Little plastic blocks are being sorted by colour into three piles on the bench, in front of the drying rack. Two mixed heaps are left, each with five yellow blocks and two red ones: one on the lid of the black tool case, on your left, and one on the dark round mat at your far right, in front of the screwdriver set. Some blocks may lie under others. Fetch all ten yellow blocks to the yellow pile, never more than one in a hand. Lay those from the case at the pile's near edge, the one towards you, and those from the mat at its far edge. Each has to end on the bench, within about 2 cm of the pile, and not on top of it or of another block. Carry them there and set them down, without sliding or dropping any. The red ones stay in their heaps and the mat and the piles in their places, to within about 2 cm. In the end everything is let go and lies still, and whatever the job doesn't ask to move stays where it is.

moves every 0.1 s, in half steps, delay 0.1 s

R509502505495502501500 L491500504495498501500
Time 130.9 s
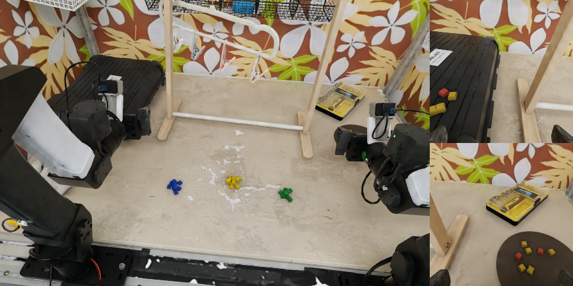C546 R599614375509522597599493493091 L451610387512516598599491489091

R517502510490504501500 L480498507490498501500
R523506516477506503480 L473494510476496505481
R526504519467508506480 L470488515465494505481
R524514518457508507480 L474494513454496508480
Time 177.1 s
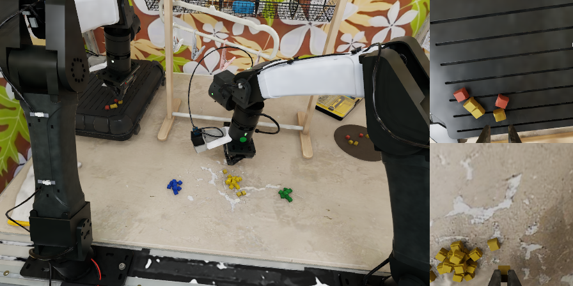C546 R516633359485599501491498600007 L438613402479598507527499596017

R503522490 L500512500
R504522489 L499512497
R504520489 L499510497
R505518491 L499508497
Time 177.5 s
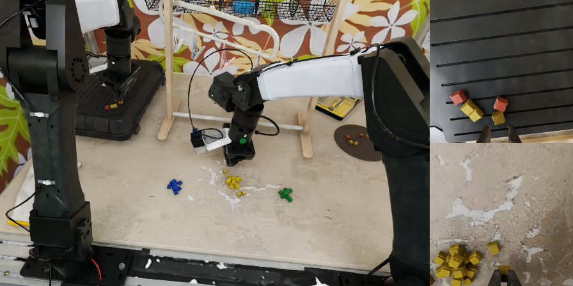C546 R516634359485599501491498600007 L438614403479597508527498596017

R505518491 L499506497
R505520491 L499510497
R504520493 L499510497
R502518497 L500508500
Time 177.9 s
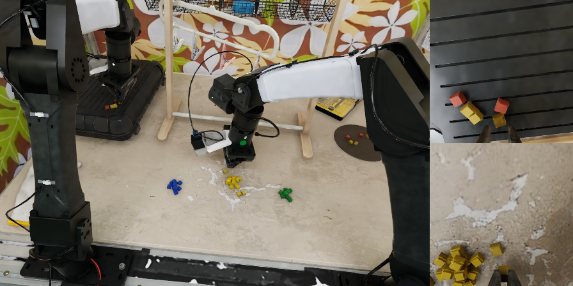C546 R517635358486599501491498600007 L438615402479598507527499596017

R501518498 L499508502
R502520497 L499506502
R503520495 L500506500
R505518496
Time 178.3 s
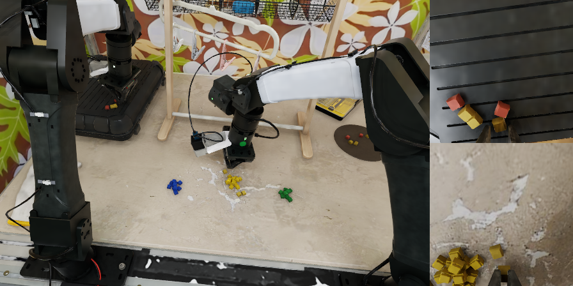C546 R516636359485599501491498600007 L438616402479598508527498596017

R504518498
R502516497
R502516497
R504516498
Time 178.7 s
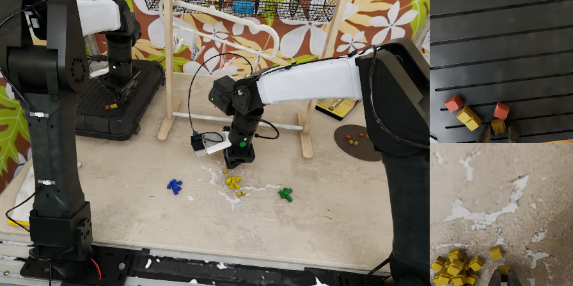C546 R516636358485599501491497600007 L438617402479598508527498596017

R505516496
R505516496
R505514496
R501508498
hold
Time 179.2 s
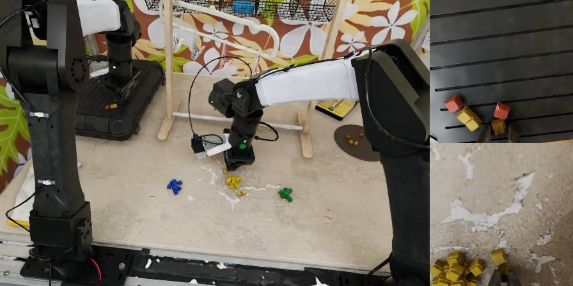C546 R517637358486599500491499600007 L438617402479598508527498596017

hold
hold
hold
R500498500500500500507 L498500499500500500489
R500498500500500500507 L498498499500500500489
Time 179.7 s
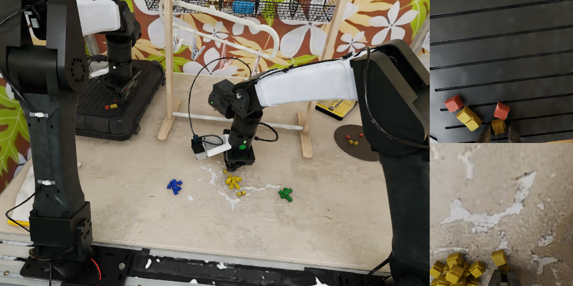C546 R517638358486599500491499600007 L438617402479597508527498596017

R498490503500500500505 L500490504
R495482504 L501482507
R494466506 L501468510
R494454506 L499452513
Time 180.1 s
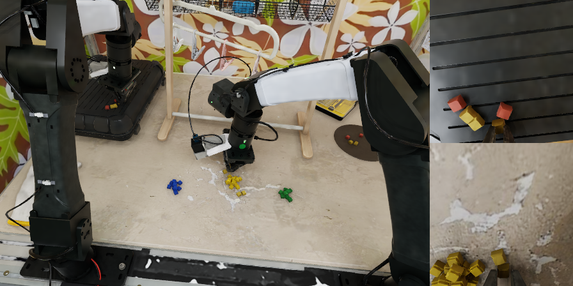C546 R516637358486599500491499600013 L438616402479597508527498596008

R499442502 L500440509
R504434498 L500440500
R520426489498506496500 L507450472493506501500
R533418482499512497500 L516456452490514501500
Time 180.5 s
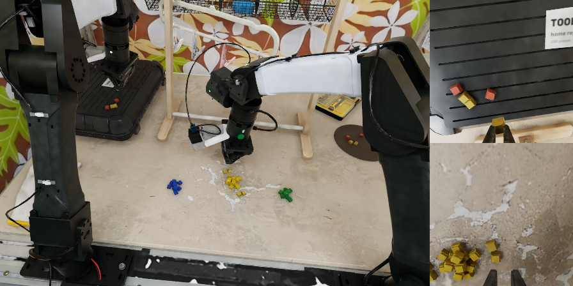C546 R515631360486599500491498600013 L438607405479597513527493596008

R555424469498514499510 L524470429490528501500
R570428466502516501510 L531464421495540501500
R582448461502518501506 L539464423502550501500
R586468466502518501500 L542470439507554499500
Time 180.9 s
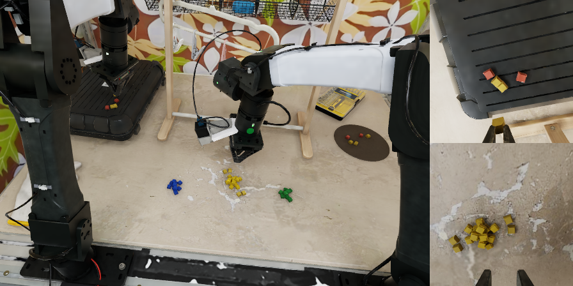C546 R521623354487599499496500600023 L440604394479598507538501592008

R585480472502518501500 L543480449508556498500
R579482478505518503500 L545488454506558497500
R573480484507518504500 L550492457506558497500
R574478487509516505500 L553492456506558497500
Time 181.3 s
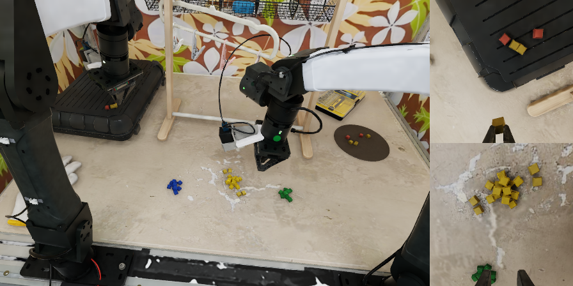C546 R533622348489599498504503600023 L444603383481597512558501581008

R574478491509516505500 L555494456507558495500
R577482493509516505500 L554496457507558495500
R578484496510514503500 L556500458506558494500
R578486496508512502500 L557504461506558494500
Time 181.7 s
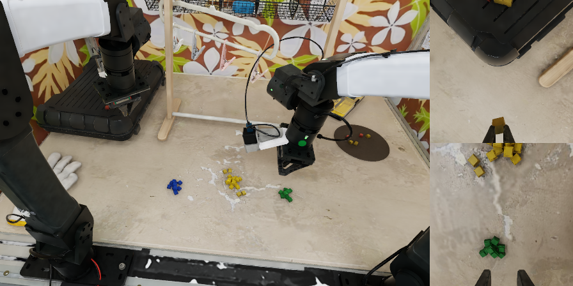C546 R547621344488599500515502599023 L452605373486597518581501559008

R578488501508510502500 L560508463506556494500
R579490503508510502500 L560510463506556494500
R581494507506510501500 L564510465506556494500
R580496509506508501500 L564512468506556494500
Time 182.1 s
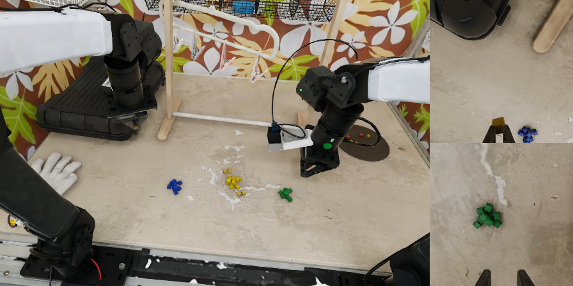C546 R560621344488599502525501597023 L459608364491598520594501535008

R577498514506506501500 L566512469506556494500
R576500516506506501500 L565514470506556494500
R572500523508504502500 L567516471506554494500
R570500526507504504500 L569516472507554492500
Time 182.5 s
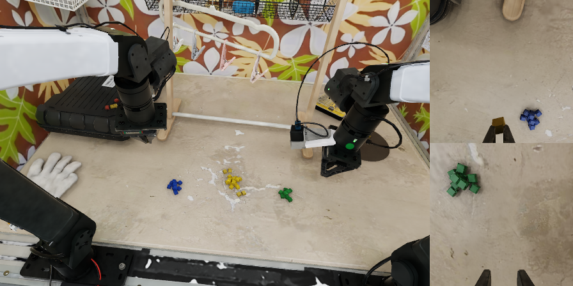C546 R573623346489599502533501594023 L467613357497598521600502508008

R569502532507504504500 L572516474505554491500
R567506536505504503500 L573514477505554491500
R563508543503504502500 L575514478505554491500
R560502553506504501500 L576516479505556491500
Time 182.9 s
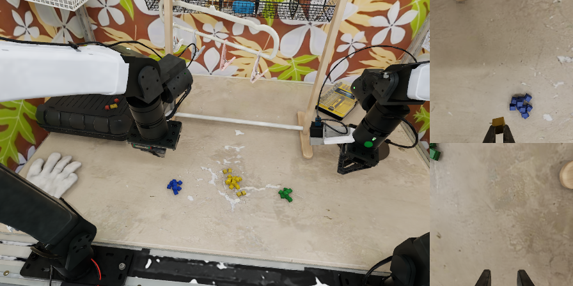C546 R585625350489599503540501592023 L476617351502598521598502481008

R558496560509506500500 L578518480505556491500
R558496563509506500500 L580518481502554492500
R557496565506508501500 L583520480501554494500
R556496564506508501500 L583520480501556494500
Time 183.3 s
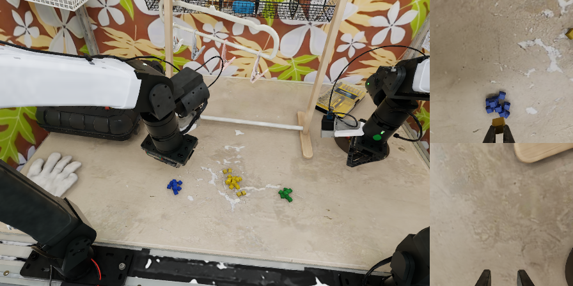C546 R594626358490599505546501589023 L485621347509597521589502455008

R552494566506508501500 L584518481501556494500
R550492565504508500500 L586516482499556493500
R549490567503508502500 L590512484499556493500
R548490562502510501500 L595504487500556491500
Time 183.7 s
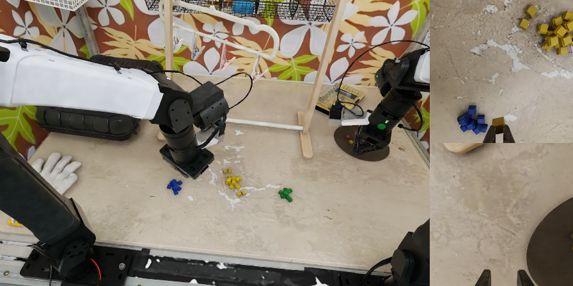C546 R602627370490599508552499586023 L495626343512598517574502433008

R544490555499510502500 L601492493502556488500
R538492547499510502500 L598488494503552486500
R530492533498508503500 L581488495502542488500
R524498523496510502500 L569492496501530489500
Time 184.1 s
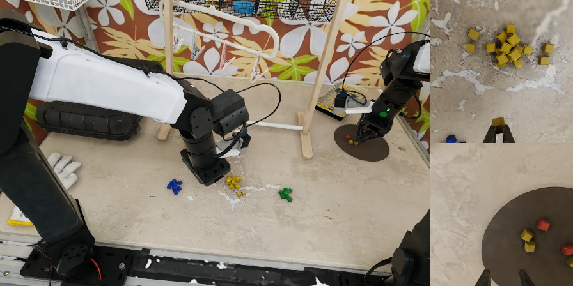C546 R609627381491599510556497583023 L505628341516598513555502416008

R520502518496510502500 L562496496500522491500
R518506517496510502500 L559496497499516490500
R518504513496508502500 L555496497499514490500
R519502511499508502500 L552492497499512490500
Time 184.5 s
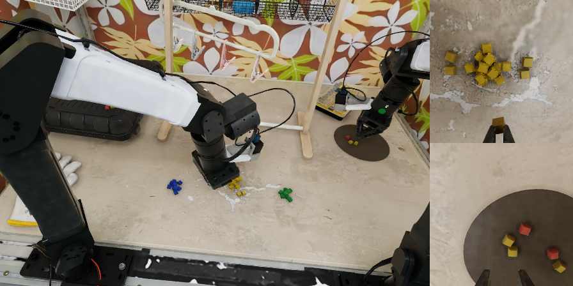C546 R610629385491599510558497581023 L510630340517598512547502412008

R518498508499506502500 L549492498499510490500
R514502503 L544496500499508490500
R511506501 L538500498499506490500
R510510499 L533504498499506490500
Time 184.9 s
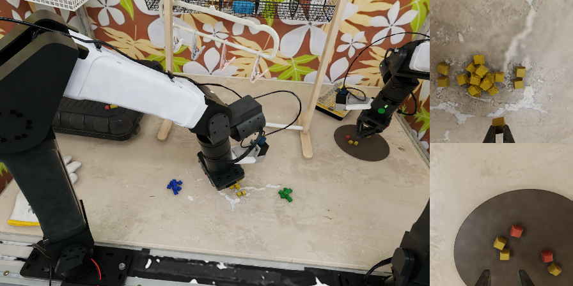C546 R612630387491599509560498580023 L513631340518598511544502410008

R509508500 L532500497499506490500
R510506499 L528500495498504492500
R508504498 L525500493497504494500
R509502496 L523500492496504495500
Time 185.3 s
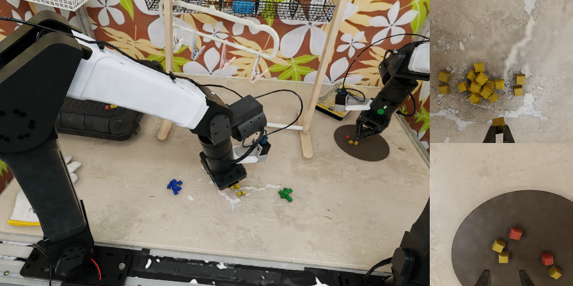C546 R612631387491599509560498580023 L514631341520597512544502410008

R509502496 L520500493496504495500
R509502496 L520500493496504495500
R506502497 L521496496499504495500
R504502498 L519492499499502495500
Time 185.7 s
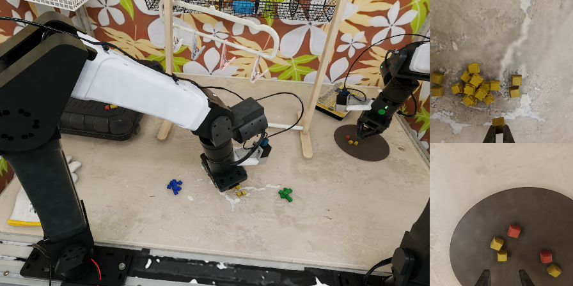C546 R613631387491599509560498580023 L515632340519598511543501410008

L514492503
L509494505
hold
hold
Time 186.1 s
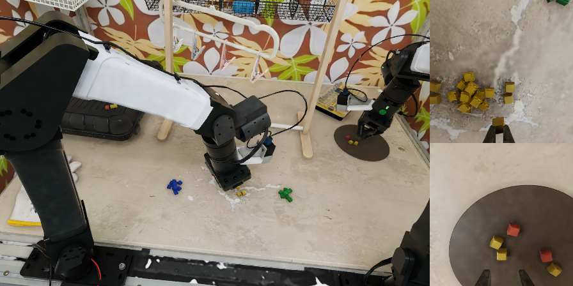C546 R613631387490599509561499579023 L517631340522597510542499409008

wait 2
R501510498 L496504502502504501500
R502522497 L496510502502510501500
R502526497 L497514501502518501500
R503522499 L497520498502524501500
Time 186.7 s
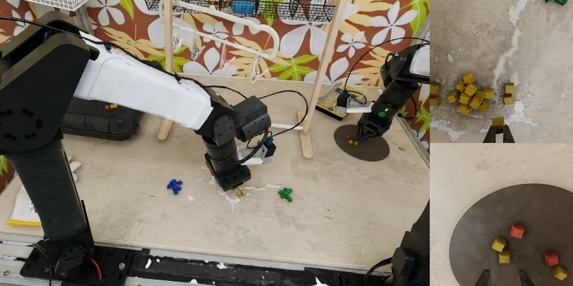C546 R613633386490599508561500579023 L518631340522597510540500408008

R502512504 L493522496499524502500
R504504505 L490524497499524502500
R501500505 L488528493498516503500
R502498504 L487530490498512503500
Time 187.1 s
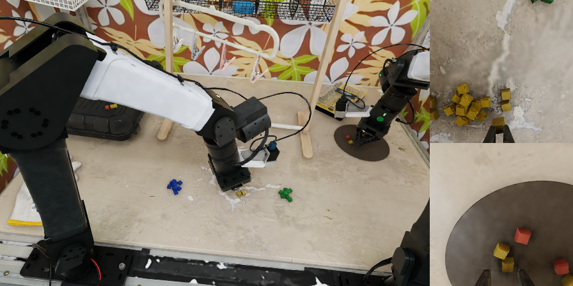C546 R613636385490599508561500579023 L519633340524597508529501404008

R501498503 L489526491498506503500
L489518491
L491514492
R501500503 L489512491
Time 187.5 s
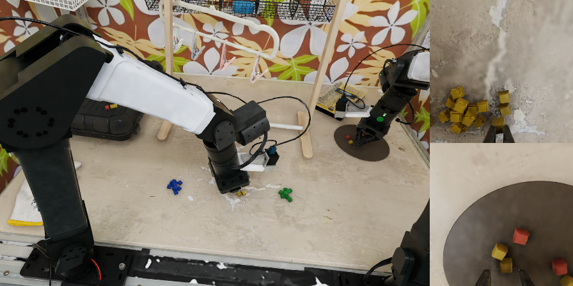C546 R613636386490599509561499579023 L519635340524597507526501403008

R501504503 L489512491
R502506501 L486516492
R500508500 L488516493
R500510500 L493514496
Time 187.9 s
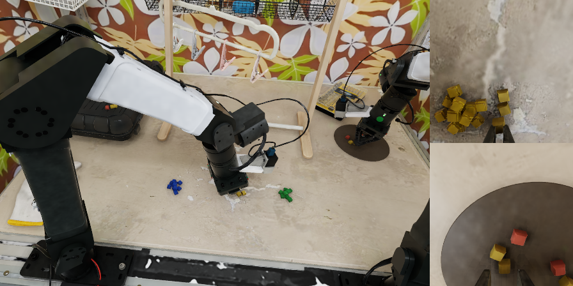C546 R613636386490599509561499579023 L518636339523597507526501403008

R500508500 L499512497
R500506500 L499512497
R500506500 L498510496
R500506500 L497508498
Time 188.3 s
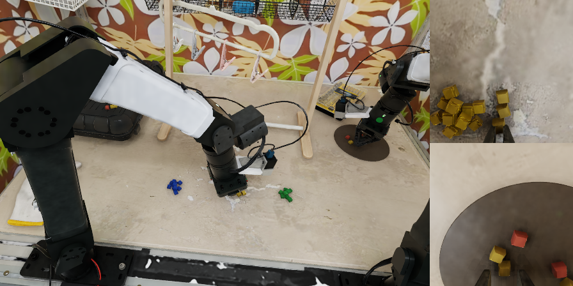C546 R613637386490599509561498579023 L518637339523597507526501403008

R500506500 L497506498
R500504500 L497506498
L495506497
L496506495
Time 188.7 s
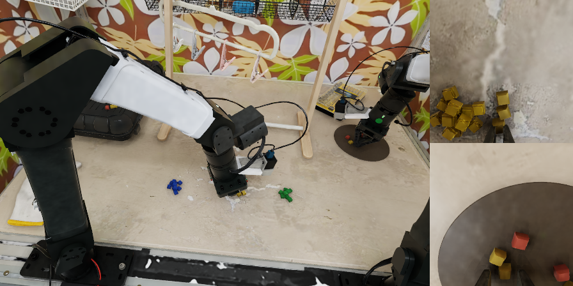C546 R613637386490599509561499579023 L518637339524597507526501403008

L498504496
hold
hold
hold
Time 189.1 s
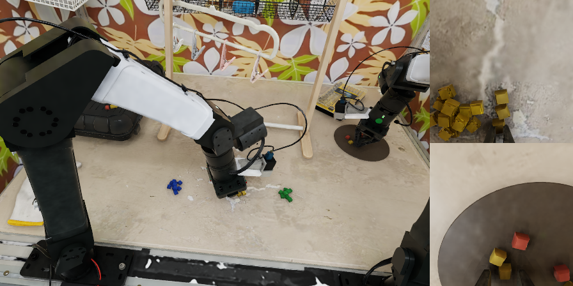C546 R613637386490599509561499579023 L517638339523597507526500403008

hold
R500498500500500500482 L500500500500500500506
R500498500500500500482 L500498500500500500506
R501490503500500500492 L502490501500500500505
R501482503 L503484502
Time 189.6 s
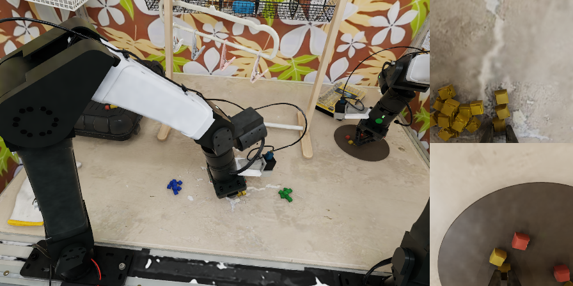C546 R613637386490599509561499579007 L517638339523597506526500403013

R501468507 L507468504
R502454508 L510452506
R500442504 L512432507
R498434496 L507422504
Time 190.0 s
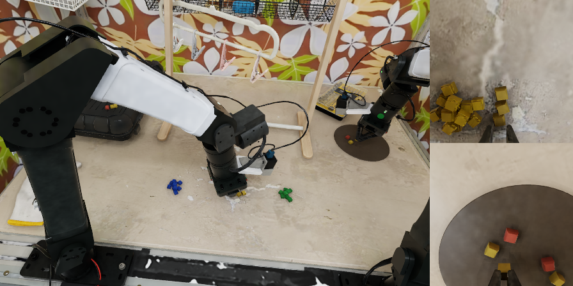C546 R614633388491599510561498579007 L518636339522597506526500403013

R486434471497498501500 L491412508502498497500
R475432451497496501500 L476404514503494495500
R464442429498494499500 L457414526504492493510
R459450419500492500500 L442430536503492495510
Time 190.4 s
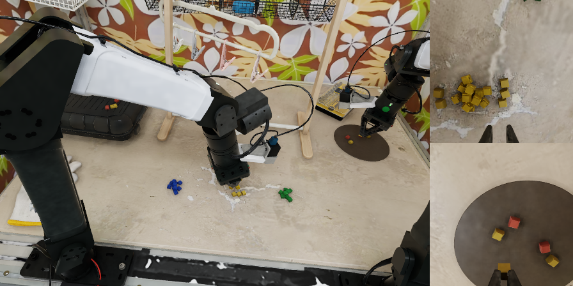C546 R613627385490599508561500579007 L517626340523597506527500404016

R451466417503492499500 L434448543503494495506
R446476421503492499500 L432460542502496497500
R447480431505492499500 L434466539
R446480442508494498500 L434468536502500497500
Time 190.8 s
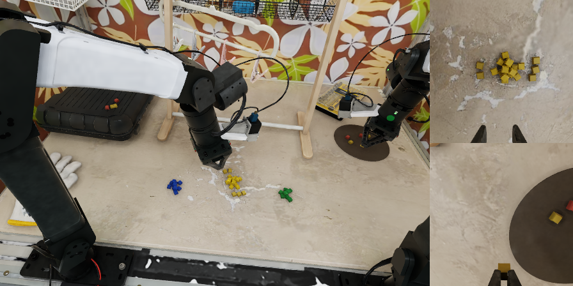C546 R606624370489599504558503582007 L507620349524597509533501406024

R445480443510496499500 L435466534
R444482445510498499500 L436464532502502497500
R440484447510500499500 L437462533502502497500
R436486450510500499500 L439458534505502496500
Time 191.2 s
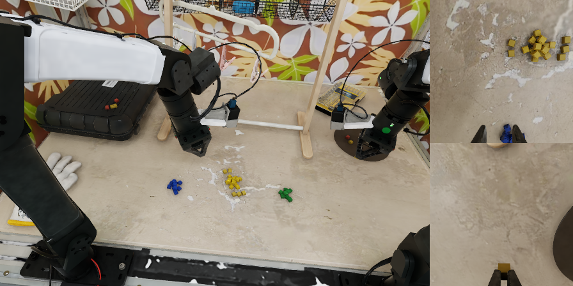C546 R597624359489599504553502585007 L496617356524597509536500407024

R434490451507502499500 L444452537506502494500
R431492456507502499500 L447448541507502492500
R428494461507504499500 L446446545507502492500
R429496464507504499500 L446450543506502494500
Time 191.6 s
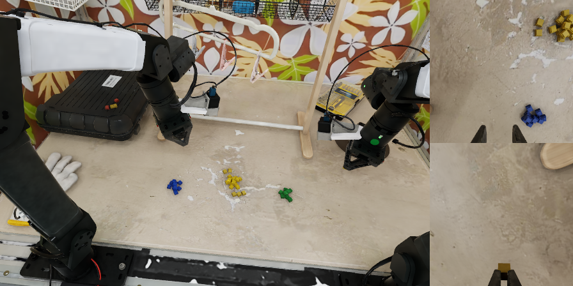C546 R586624350488599505550502587007 L486614362524597510539500408024

R426496472507506499500 L445456540506502494500
R424498480508508498500 L443464539505504496500
R423498486508508498500 L444470537502504497500
R421500494508508498500 L442476541502502497500
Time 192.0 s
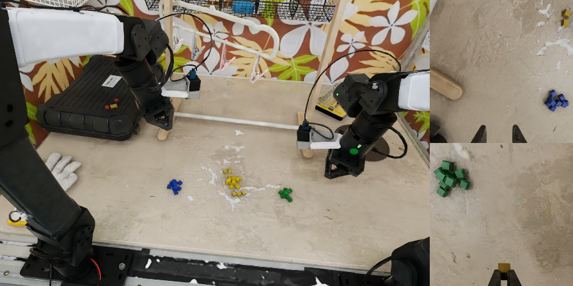C546 R572625344487599504546502589007 L475609370525596513541502409024

R421500501507510499500 L444478542
R423502507505510499500 L445478540502502497500
R418500518505510499500 L444478542
R413494531509508500500 L444478542502502497500
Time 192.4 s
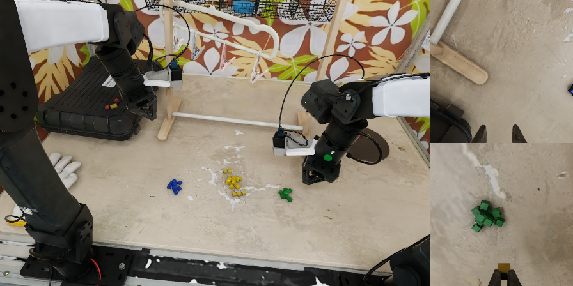C546 R559627341488599502544503590007 L465608378525596514543502410024

R413492536511508501500 L444480542500502496500
R414492538511508501500 L442484541501500494500
R414492541509506500500 L443484539
R414490541509506500500 L444486537501502494500
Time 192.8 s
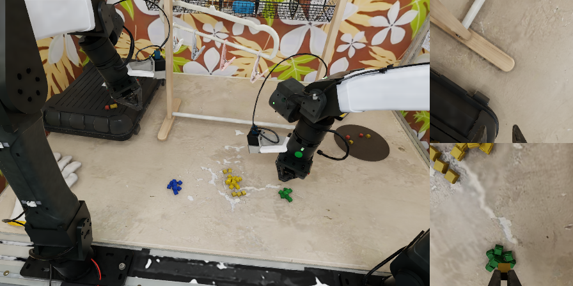C546 R545628344488599502544503590007 L454607386526595515545502411024

R417488545509504500500 L445486540502502497500
R422488543509504500500 L449486538502500497500
R432488539507504499500 L453488533
R449490529505504499500 L466488524
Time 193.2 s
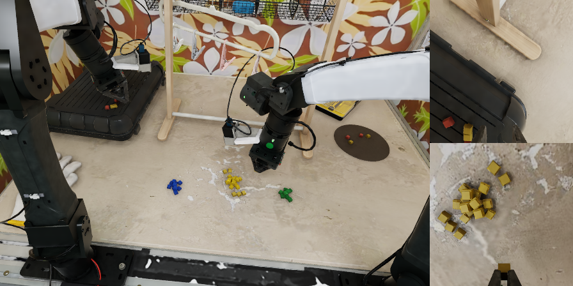C546 R533628350487599504543502590007 L445607392526595517547503412024

R460494521 L473494519499500493500
R470498517 L478498515499500493500
R472500516504502498500 L480500514499500493500
R476500514 L482498511
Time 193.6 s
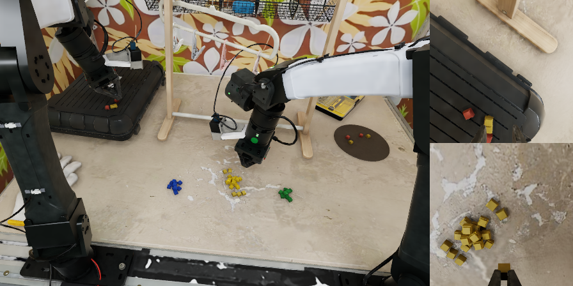C546 R525629355487599504542502591007 L439608397526595517548502412024

R479496513 L487496511
R480494511 L491494508502500497500
R485498510 L494498506
R490504506 L498502503
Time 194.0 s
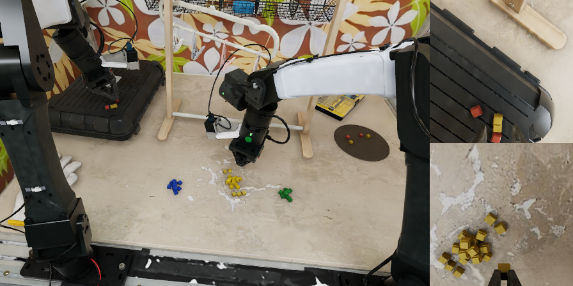C546 R522630356487599504542502591007 L437609398527595517548502412024

R493508505 L498506503
R493504505 L499506502
R493502505 L500506500
R494500503
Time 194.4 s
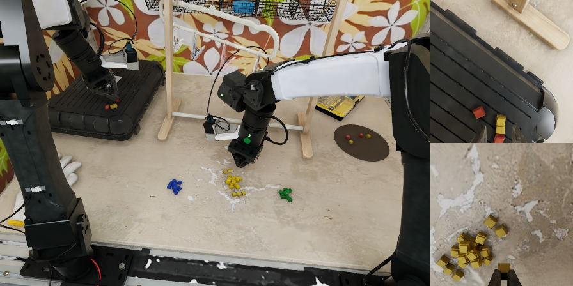C546 R522631356488599503542502591007 L436610399527595518548503412024

R494500503
R494500503 L499502497
R494500503 L499502497
R496500502 L500502496
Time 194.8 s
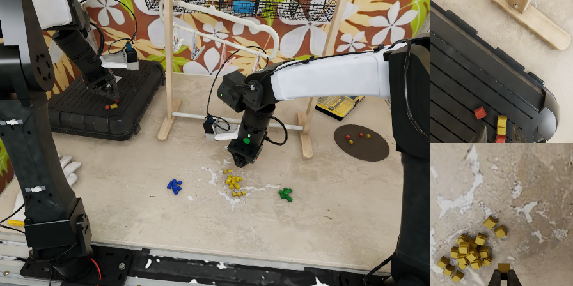C546 R522631356488599504542501591007 L436610399527595518548503412024

L502502497
L502502497
hold
hold
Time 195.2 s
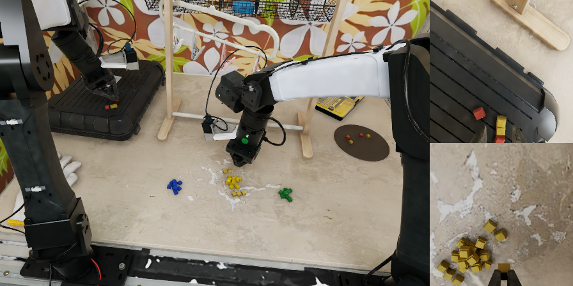C546 R521631357488599506543500590007 L436610399528594518548503412024

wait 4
R498510499 L501510498498500499494
R497518501 L499518497498500499494
R497522501 L500520500
R495524501 L498518503
